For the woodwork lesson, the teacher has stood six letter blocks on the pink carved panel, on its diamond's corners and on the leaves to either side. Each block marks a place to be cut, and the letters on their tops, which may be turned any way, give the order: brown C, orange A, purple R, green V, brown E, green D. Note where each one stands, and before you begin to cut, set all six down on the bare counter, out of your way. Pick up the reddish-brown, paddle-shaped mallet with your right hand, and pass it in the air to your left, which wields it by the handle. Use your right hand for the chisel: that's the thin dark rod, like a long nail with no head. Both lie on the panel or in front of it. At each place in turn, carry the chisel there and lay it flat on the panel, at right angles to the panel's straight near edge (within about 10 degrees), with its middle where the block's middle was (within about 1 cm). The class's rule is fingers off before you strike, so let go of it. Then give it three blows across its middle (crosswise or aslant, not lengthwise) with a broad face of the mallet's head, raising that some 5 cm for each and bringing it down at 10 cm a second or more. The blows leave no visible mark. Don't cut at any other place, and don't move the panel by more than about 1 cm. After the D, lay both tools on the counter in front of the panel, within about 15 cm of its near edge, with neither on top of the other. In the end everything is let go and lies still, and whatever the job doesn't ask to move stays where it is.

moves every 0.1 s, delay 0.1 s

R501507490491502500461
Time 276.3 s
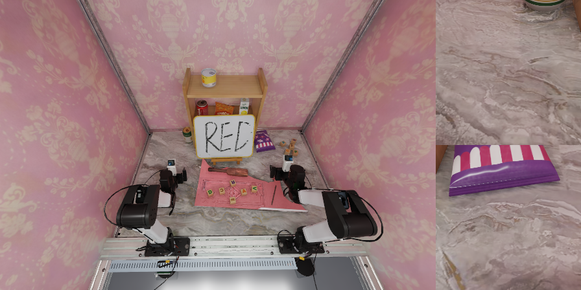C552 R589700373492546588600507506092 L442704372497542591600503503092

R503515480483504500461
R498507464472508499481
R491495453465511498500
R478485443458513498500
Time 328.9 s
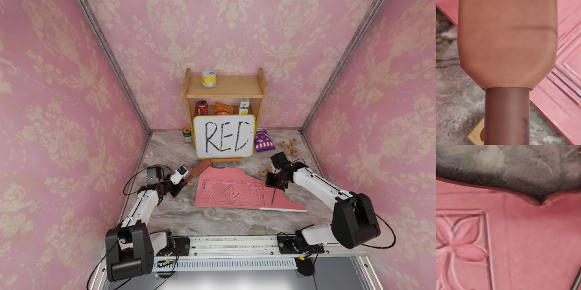C552 R573702343489598516597514482044 L459697346552569550567503426024

R524496470481519490500 L501502497
R517498478487510493500
R513500482490505495500
R511501484491503495500
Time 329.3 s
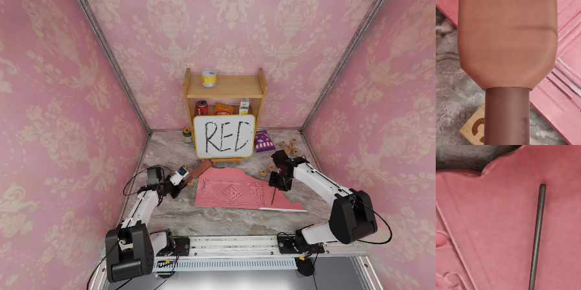C552 R577700339496600506593506463044 L459698345552570549567502426024

R510501485492502496500
R510501485492501496500
R510500485492501496500
R510500485492501496500
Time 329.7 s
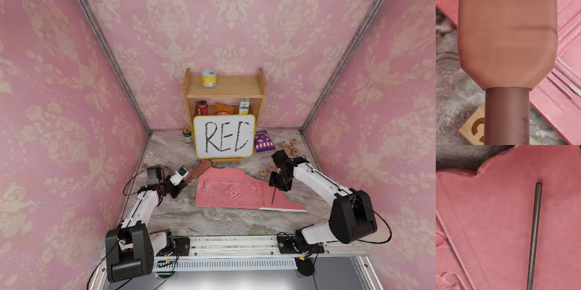C552 R577700339496600506592505462044 L459698345552570549567502426024

R508500486493501496500
R506500489494500497500
R504500492496500498500
R502500495
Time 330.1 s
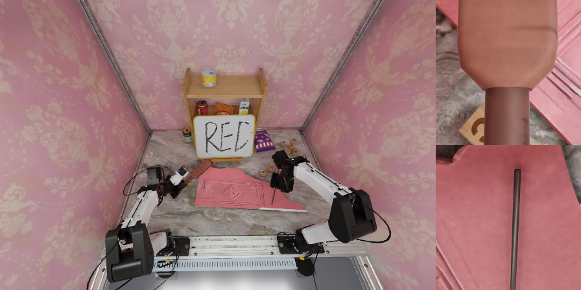C552 R579700336499600500592501461044 L459698345552570549567502426024

R501500498
hold
hold
hold
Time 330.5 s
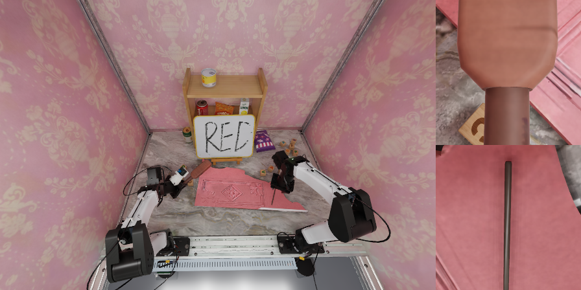C552 R580700335500600499592499461044 L459698345552570549567502426024

R499508507503501501500
R497516513506501502500
R498532512505501501500
R499546508503501501500
R500545502501501500500
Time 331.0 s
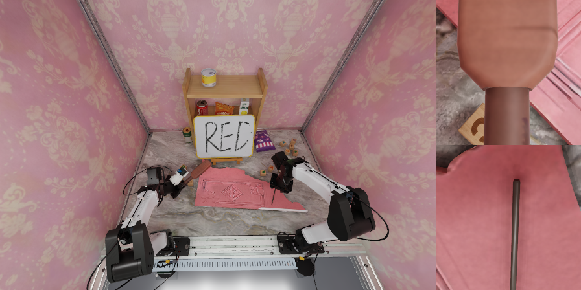C552 R580707337500600500592500460044 L459698345552570549567502426024

R500537501501501500500
R499524503
R499518502502501501500
R500514499
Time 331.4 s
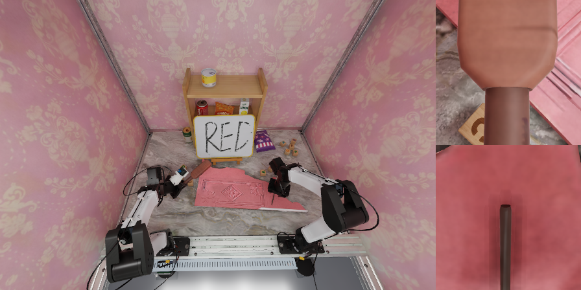C552 R580716336500600500592500460044 L459698345552570549567502426024

R501512497499500500500
R501509497
R501509496
R501509497
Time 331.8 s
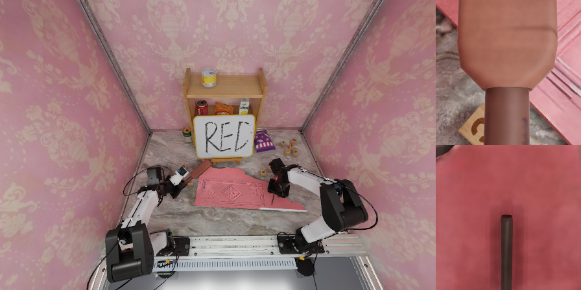C552 R580717337500600500592500460044 L459698345552570548567502426024

R501509497
R500508497
R500508497
R500508497
R501508497
R501508497
R500509497
R501509497
R500508497
R500508497
R501505497499500500460
R500502497499500500460
R501502495498500499478
R501502495
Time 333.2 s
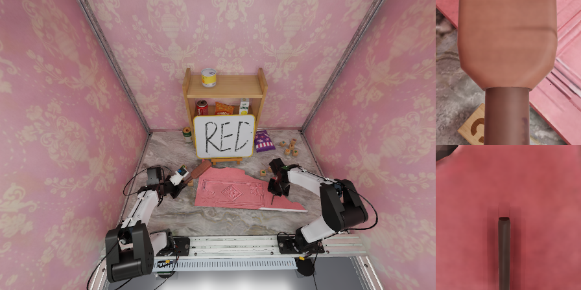C552 R580717337500600500592500460004 L459698345552570548567501426024

R501500493497501500500
R501499491496501499500
R496488491496502499497
R490478492497502499497
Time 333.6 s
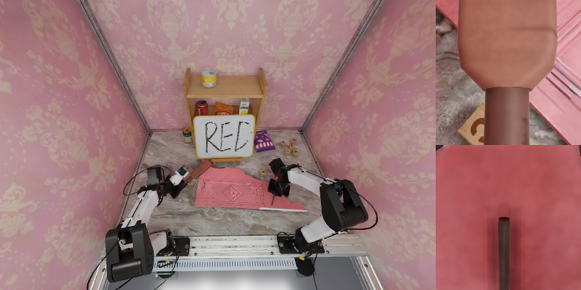C552 R581716335501600497591498459004 L459698345552570548567501426024

R470474500500500500497
R451475505503497501497
R433484506503494502497
R426494505501493502497
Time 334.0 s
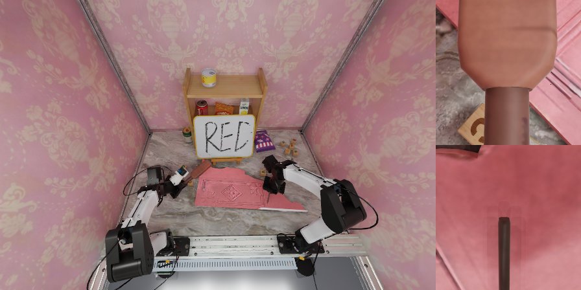C552 R570709337500600500593500463003 L459698345552570548567501426024

R424502502498492500497
R424503501498491500497
R424501502499491500497
R425501501499491500497
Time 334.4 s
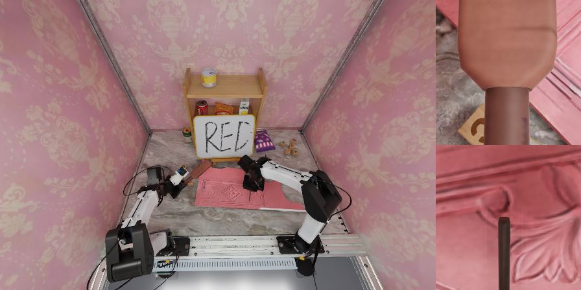C552 R540708340499600501597501478003 L459698345552570548567501426024

R427503500498490499497
R428505500498490498497
R442510499498492498497
R455514498498494498497
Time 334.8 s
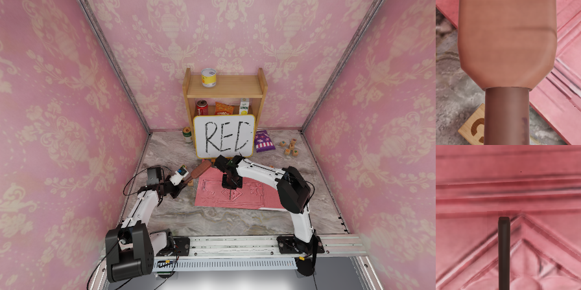C552 R514709342497600502599503490003 L459698345552570548567501426024

R479516495497497496497
R492516496497499496497
R499512495497499497497
R500508495
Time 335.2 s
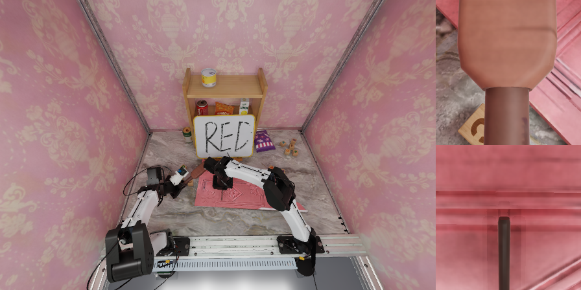C552 R509713342500600500600500492003 L459698345552570548567501426024

R499505496
R498504496
R498504496
R498504496
R498504496
R498503497
R498502497
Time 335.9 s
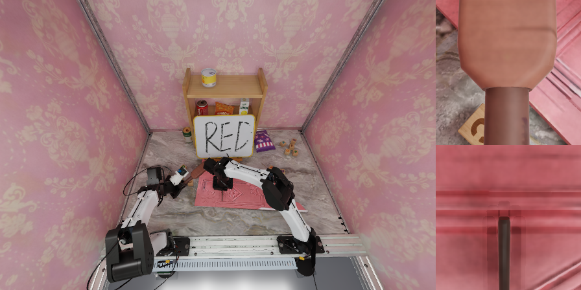C552 R509714342501600499600499493003 L459698345552570548567501426024

hold
hold
hold
hold
R500499500500501500531
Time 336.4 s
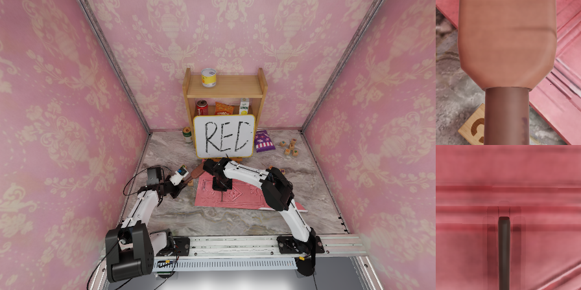C552 R508714341501600499600499493003 L459698345552570548567501426024

R500499500500500500531
R497493501501500503521
R494487502502499505500
R503473504502497513500
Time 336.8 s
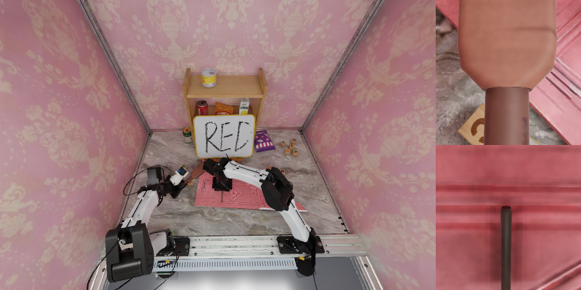C552 R508714341501600499600499493033 L459698345552570548567501426024

R511458506503495521500
R534446506502494528500 L510500493501508500490
R550439512502495533500 L519500486501515500490
R559446512502497531500 L538504477502529500490
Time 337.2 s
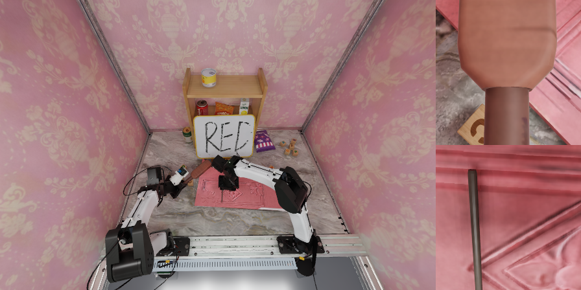C552 R519703340482598496598518494033 L461697344554570547564502423024

R558456509502497528500 L553508468503541501490
R540471506503497520500 L551516469502541500490
R526482503503498513500 L541519475502536500490
R509489500503497508500 L522513486500522500490
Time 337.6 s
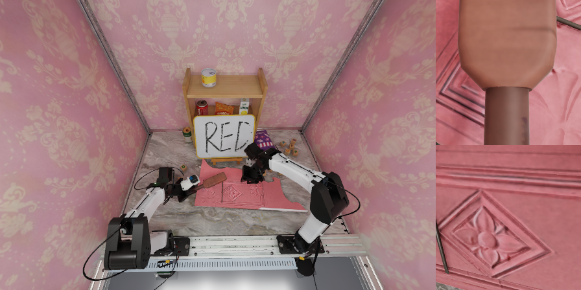C552 R537693345465593497593535488033 L475702336567570526535502406024

R502493499503497506500 L511506494500512500490
R500493499504497505500 L505496500502506499490
R500493499504498504500 L504493501502504499490
R500493500504498504500 L504493501501503498490
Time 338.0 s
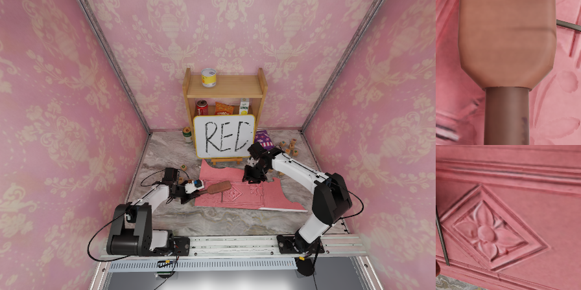C552 R538693344462592495592537490033 L478707334568571517523501403024

R500492501504499504500 L504493500501503498490
R499493502504499503500 L504493500501503498490
R500496502503499502500 L503494501
L503495500
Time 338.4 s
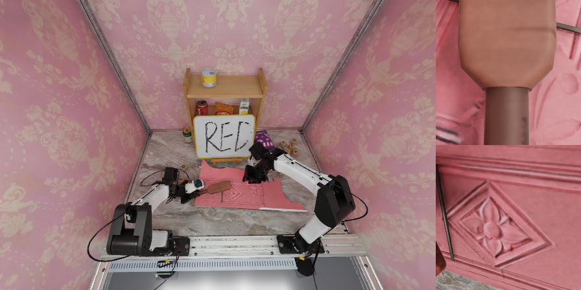C552 R538691344459591498591541492033 L478706334569570517522502402024

L502498498
L501500496
L500501496
L500501498
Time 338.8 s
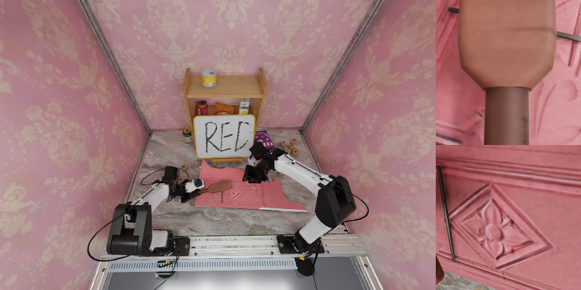C552 R538691344459591498591541493033 L479705334570569516520502402024

hold
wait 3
L492508498499499506490
L484515496498499512490
L474523493496498519490
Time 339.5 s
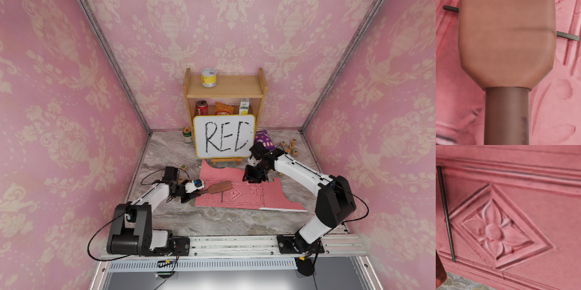C552 R538691344459591498591541493033 L478706333569571515520501402024

L467528491495497525490
L460530490494497529490
L456529489494496532490
L491502500500499505490
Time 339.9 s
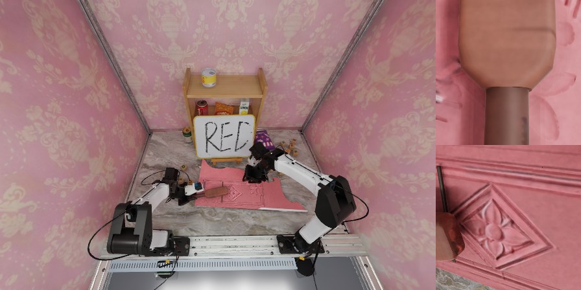C552 R538691344459591498591541493033 L472712331554583512520501402024

L525477511505501478490
L530471511506501473490
L530470511506501473490
L508491505502499492490
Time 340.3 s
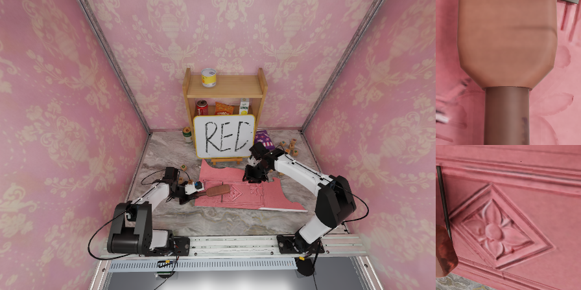C552 R538691344459591498591541493033 L477707332566574513518501402024

L489510498499497508490
L475522494496496519490
L466529491495495526490
L460530488494496530490
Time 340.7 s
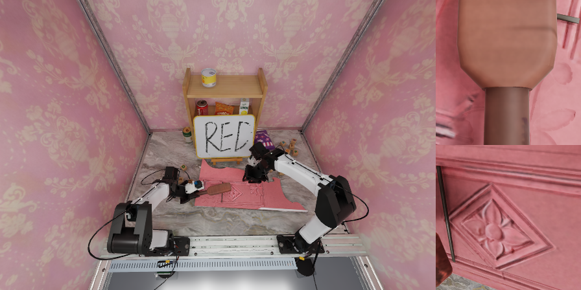C552 R538691344459591498591541493033 L476708333565575514519501402024

L455530487493496532490
L490503497499499505490
L526476509505501477490
L532471511506501472490
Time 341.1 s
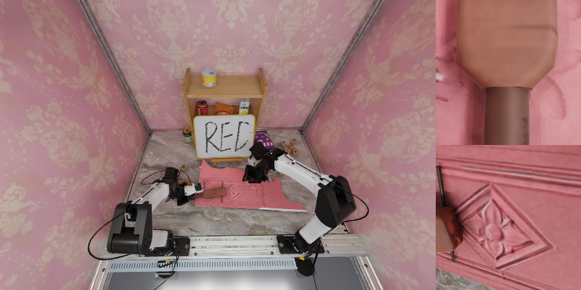C552 R538691344459591498591541493033 L472711331556582512520501402024

L531469511506501472490
L508491504502499491490
L489511497498498508490
L475523493496496519490
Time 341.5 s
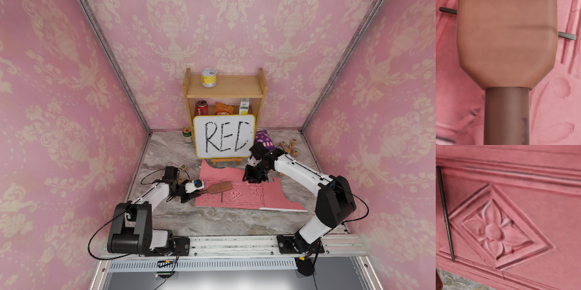C552 R538691344459591498591541493033 L478705334570570514518502402024

L467529490494496526490
L460531488494496530490
L456531486493496532490
L490504497499498505490
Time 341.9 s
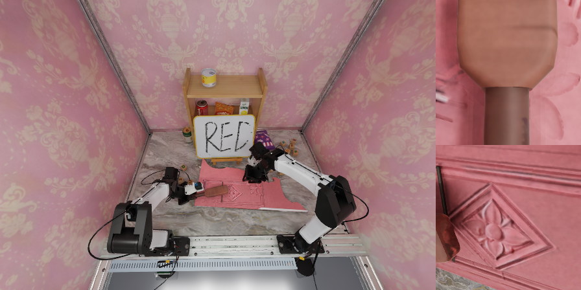C552 R538691344459591498591541493033 L471712331553584512521501402024

L527477508505501477490
L533470511506502472490
L532469511506502472490
L511475509501492483490
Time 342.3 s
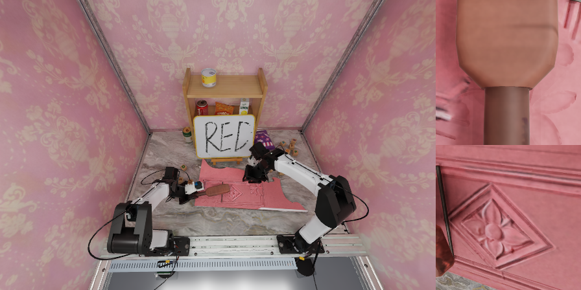C552 R538691344459591498591541493033 L478706333568572514518501402024

L495479510497483492490
R495505502501503496500 L470478517497469499490
R490509504501506491500 L451475524498459502490
R474518502502507484500 L445484524499459504490
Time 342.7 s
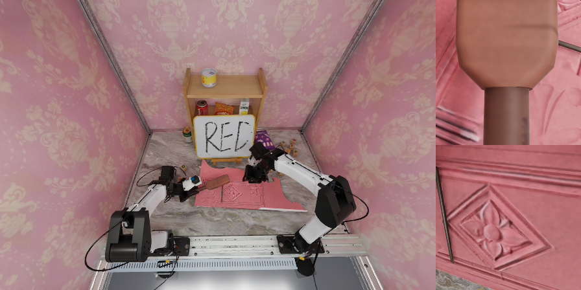C552 R538692344461592499592538491033 L473697338568567530540501408024

R457526501503507479500 L447497519498465505490
R445532498503505476500 L464507510497477504490
R442533497503505475500 L478509505498486504490
R450535499502504477500 L488507503500492504490
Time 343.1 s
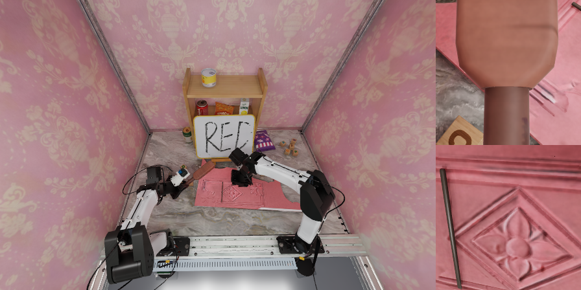C552 R522699341478598500597522493033 L462695342558568544561499421024

R458536500502503480500 L491505503501494504490
R479537500500502484500 L491504503502495504490
R493536500498502488500 L491504504502495504490
R503528499498502491500 L493502504502496504490
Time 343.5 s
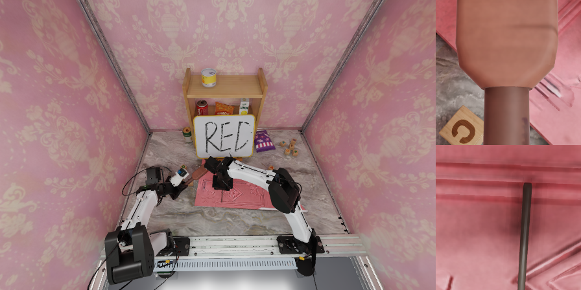C552 R506711340494600501600506494033 L461696342556569546564499423024

R504521500498501493500 L495501504502498503490
R503514502500501495500 L497500503
R502511502500501496500
R502509502500501496500
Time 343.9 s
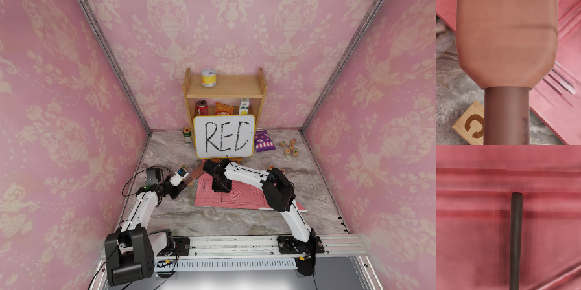C552 R507715340498600499600502493033 L459697343553570548566502425024

R502509502500501496500
R502508502500501496500
R503508502500500496500
R503508502500500497500
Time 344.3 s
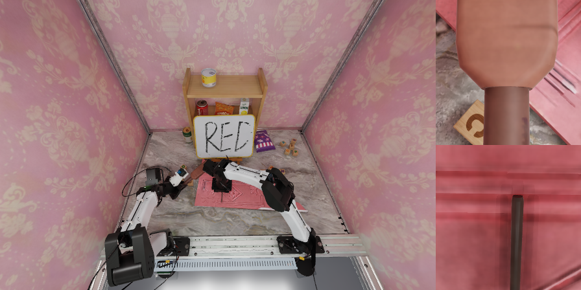C552 R507715340498600499600502493033 L459697343553570548566502425024

R503507501500500497500
R502504500
hold
hold
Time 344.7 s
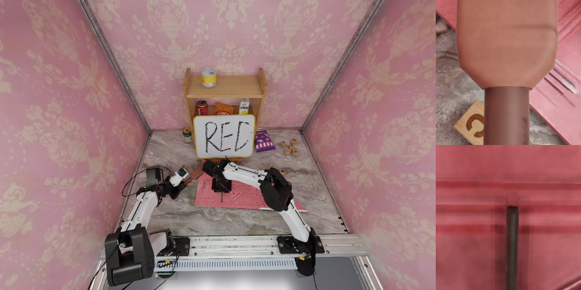C552 R507716340500600499600500493033 L459697343553570548566502425024

hold
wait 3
R500502499500500500478
R500503499500500500478
R501503499500500500489
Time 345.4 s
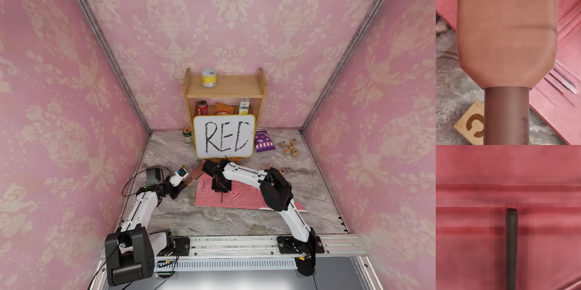C552 R507716341500600499600500493012 L459697343553570548566502425024

R501503499
R501503499500500500488
R501503499500500500488
R501503498
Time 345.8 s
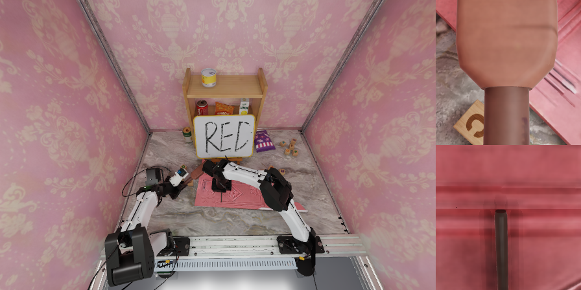C552 R507716341500600500600500493003 L459697343553570548566502425024

R501503498
R501503498
R501502499
R501500499
R504489500502499502497
R508479501503498505497
R528475500503497504497
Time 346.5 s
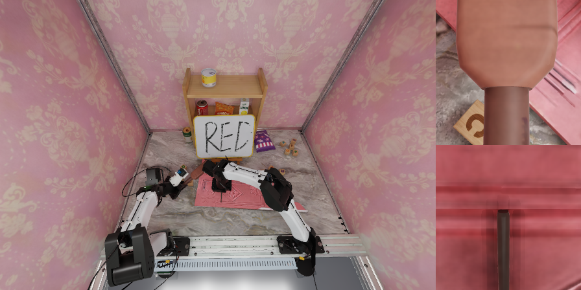C552 R508716340500600500600500493003 L459697343553570548566502425024

R545471500503497504497
R559473503502497503497
R563475507503498504497
R548485508504498505497
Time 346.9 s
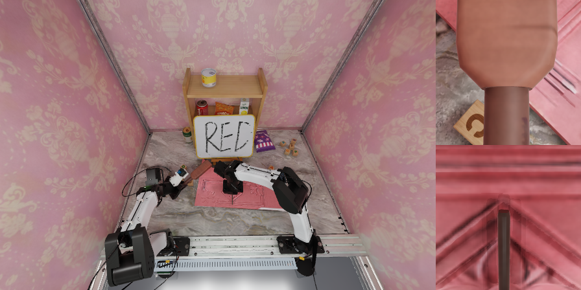C552 R528714337503600497600496492003 L459697343553570548566502425024

R535495506504498504497
R514498506504498505497
R501498505504497505497
R495491507504498506497
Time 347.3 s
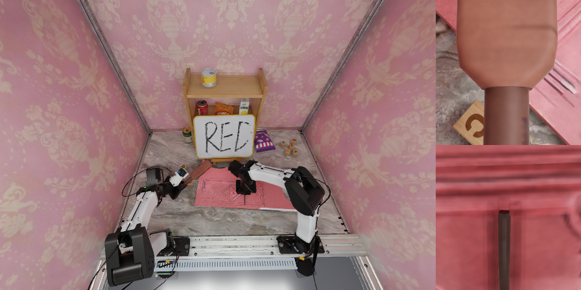C552 R539716337505600496599495491003 L459697343553570548566502425024

R495491506503498505497
R494491506503498505497
R494491505503498505497
R494491505503498505497
R494491505503498504497
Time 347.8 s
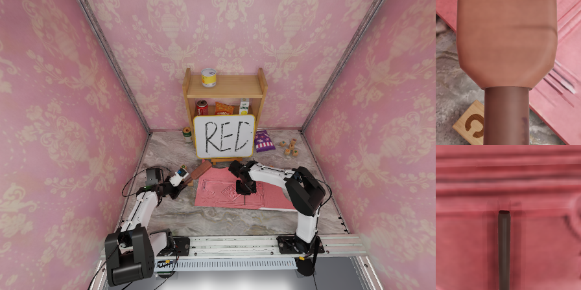C552 R539716337504600497599495491003 L459697343553570548566502424024

R494491505503498504497
R495491504502499503497
R497492502501499503497
R498494501
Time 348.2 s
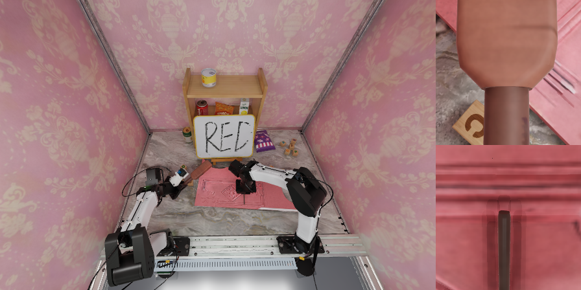C552 R538715338502600499600498493003 L459697343553570548566502424024

R499497500
hold
hold
hold
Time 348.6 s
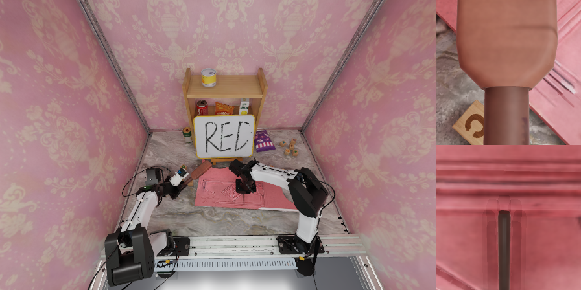C552 R538714338500600499600500494003 L459697343553570548565502424024

R501499500500501499531
R501499499499500499531
R501493497498499500521
R501486496498498501500
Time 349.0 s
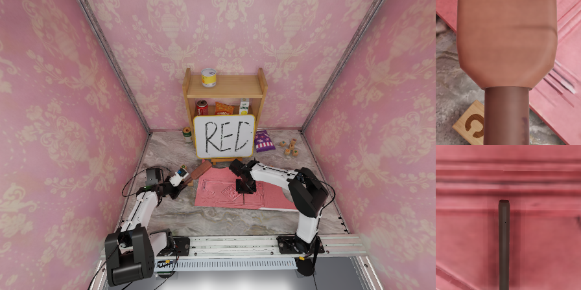C552 R538714338501600499600499494033 L459697343553570548565502424024

R510473497498495508500 L507500500
R519463498497493515500 L515500499499501500490
R540458500498493523500 L537499496500507501490
R555462496497491528500 L554498495501511502490
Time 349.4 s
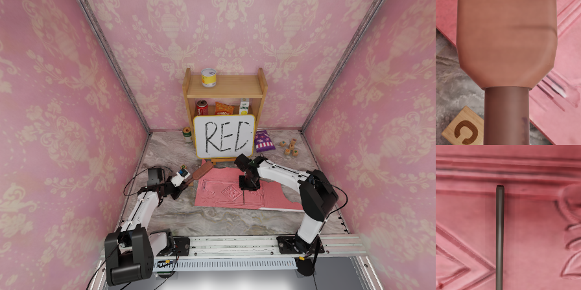C552 R543702340486599500599514495033 L465697342556570544561500421024

R561470494496493527500 L568497493502515502490
R556474496497494526500 L571496495504515502490
R537485498497496518500 L572501497504516502490
R523495497497498511500 L572505501505516502490
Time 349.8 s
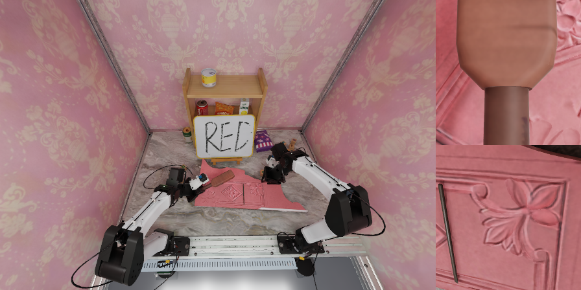C552 R567691344464593502593536490033 L490698334565572525537499407024

R504500494497496506500 L562508506506513501490
R497501495498497504500 L553509509507511500490
R495502496498497503500 L533505512507505499490
R496502497499498503500 L519500514506500500490
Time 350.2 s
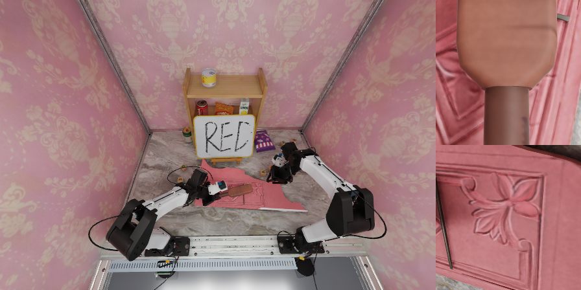C552 R569691343461592500592539491033 L506705329567574510519496402024

R496503497499498503500 L509493516507497499490
R496503498499498502500 L507490517507496499490
R497503498 L506491517507496499490
R498503498 L506491516506497499490
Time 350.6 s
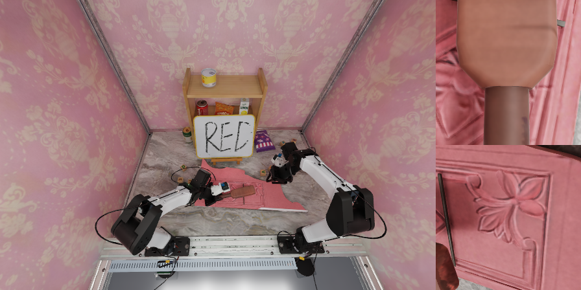C552 R568690343459591500591541493033 L508706329567574509517496402024

R499504498 L505491516506497499490
R500504498 L505491515506497499490
R500503499 L504493513505497500490
R500502501 L503496508504498500490
